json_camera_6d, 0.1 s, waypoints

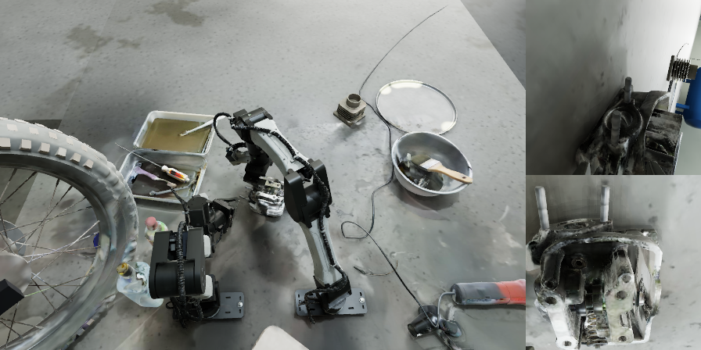R 5 1 1005, 14 55 82, 34 -81 49, 93. L -93 97 1026, 48 -39 79, 21 -82 -54, 33. Camera 968, -1 -56 -83
{"right": {"position": [0.005, 0.001, 1.005], "rotation": [-0.930, -0.210, 0.302, 0.339, -0.805, 0.486], "gripper": 0.093}, "left": {"position": [-0.093, 0.097, 1.026], "rotation": [-0.851, -0.425, 0.308, 0.213, -0.817, -0.536], "gripper": 0.033}}

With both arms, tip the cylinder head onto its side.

{"right": {"position": [0.007, 0.007, 0.993], "rotation": [-0.936, -0.182, 0.301, 0.317, -0.808, 0.497], "gripper": 0.094}, "left": {"position": [-0.093, 0.097, 1.026], "rotation": [-0.856, -0.422, 0.299, 0.214, -0.815, -0.539], "gripper": 0.032}}
